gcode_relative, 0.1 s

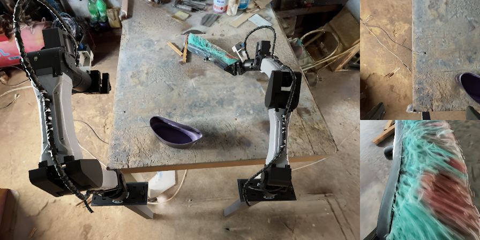R 622 -230 21, 50 66 -57, 67 -70 -23, 77. L 277 319 299, 44 -2 -90, 0 -100 2, 93. Camera -160 45 839, 50 0 -87, -3 -100 -1

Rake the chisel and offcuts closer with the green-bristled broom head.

T1 G91 G1 X-5.8 Y10.7 Z-0.1 A-0.1 B-0.1 C2.3 S72.8
